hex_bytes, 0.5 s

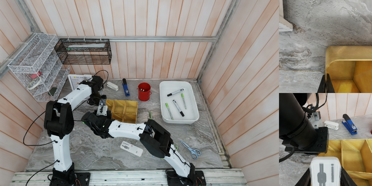R -221 725 467, -12 39 91, 98 19 5, 46. L -267 804 559, 3 98 19, 100 -1 -8, 3. Camera 878, 0 77 64, 100 0 0

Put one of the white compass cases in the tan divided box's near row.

64B7CE90779E73A748A847F98017FF800800800FFF
